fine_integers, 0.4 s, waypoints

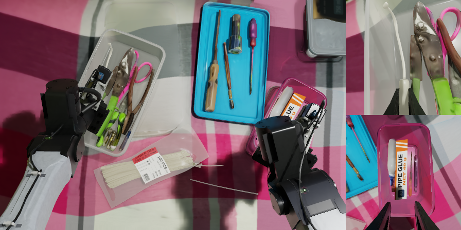R 287 -200 114, 41 -25 -88, -49 -87 2, 37. L 393 220 34, 58 -7 -81, -44 -87 -24, 14. Camera 227 27 861, 15 0 -99, 2 -100 0
28674,-19979,11425,28217,-7249,7140,3691,39318,21958,3438,-28036,7729,-9211,1366

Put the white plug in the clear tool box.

30550,-20768,7252,28166,-7381,7123,3804,39668,21486,6462,-28166,7739,-9235,2866
